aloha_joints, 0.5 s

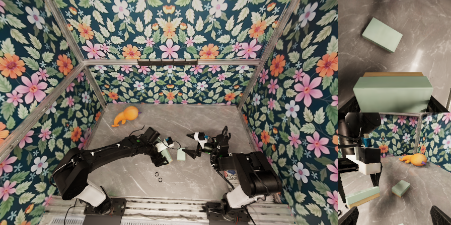R joints 8 92 23 63 -65 -6, 290 -110 164, 28 96 -5, 96 -28 1, 92. L joints -42 91 57 -29 22 15, 232 15 100, 8 -55 -83, -89 -41 18, 81. Camera -103 -46 853, 67 5 -74, 4 -100 -3
[-0.739, 1.580, 0.995, -0.514, 0.375, 0.268, 0.88, 0.141, 1.605, 0.395, 1.098, -1.140, -0.113, 0.99]

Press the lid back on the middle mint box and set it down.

[-0.843, 1.809, 1.332, -0.939, 0.097, 0.055, 0.85, 0.133, 1.614, 0.378, 1.081, -1.165, -0.110, 1.00]
